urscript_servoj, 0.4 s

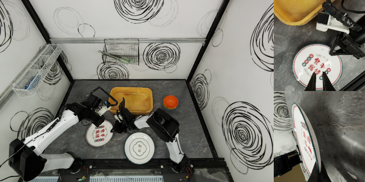R joints 48 117 59 11 -39 56, 218 110 27, -13 81 -57, 9 -57 -82, 3. L joints -30 74 61 -59 4 12, 237 163 151, 24 -21 -95, -65 -76 0, 11. Camera -133 -57 883, 65 -1 -76, -1 -100 1
servoj([0.8393, 2.0464, 1.0228, 0.1884, -0.6758, 0.9823]) # right
rq_move(246) # right
servoj([-0.5221, 1.2919, 1.0721, -1.0260, 0.0675, 0.2024]) # left
rq_move(226) # left

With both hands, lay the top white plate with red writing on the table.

servoj([0.8405, 2.0433, 1.0171, 0.1912, -0.6806, 0.9913]) # right
rq_move(217) # right
rq_move(225) # left
